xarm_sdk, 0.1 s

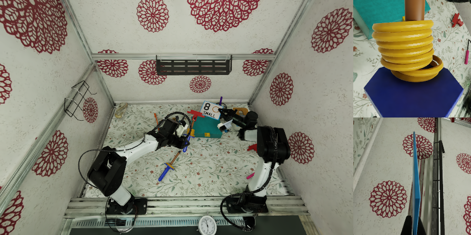R 485 -226 210, 63 78 5, -22 11 97, 2. L 292 -6 149, 22 -69 -69, -56 -66 49, 19. Camera -127 54 885, 64 -1 -77, -1 -100 0
right.set_servo_cartesian([484.9, -225.6, 210.3, 87.0, 13.6, 140.5])
right.set_gripper_position(19)
left.set_servo_cartesian([291.6, -6.0, 149.3, 144.4, -32.5, -19.3])
left.set_gripper_position(172)

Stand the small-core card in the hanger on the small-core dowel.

right.set_servo_cartesian([499.8, -204.6, 252.9, 82.6, 20.3, 141.6])
right.set_gripper_position(0)
left.set_servo_cartesian([287.7, -18.1, 156.3, 139.4, -30.8, -19.8])
left.set_gripper_position(0)
